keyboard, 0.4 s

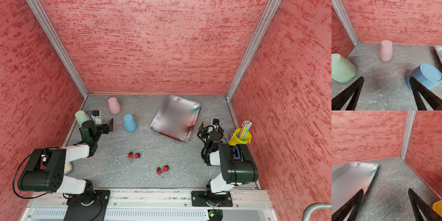R 277 765 518, 20 18 96, 98 3 -21, 94. L -365 759 541, 0 34 94, 100 -1 0, 94. Camera 895, 1 77 63, 100 -1 0

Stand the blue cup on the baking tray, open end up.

L> d72 r7 s6 k14 e11 j2
